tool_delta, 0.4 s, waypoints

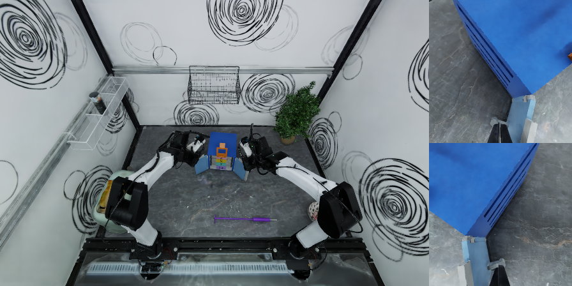R 160 741 501, -28 79 55, 89 0 46, 0. L -80 743 527, 40 79 47, 76 0 -65, 0. Camera 888, 0 77 64, 100 -1 0

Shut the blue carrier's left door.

R500499499500500500500 L508550494513524486500
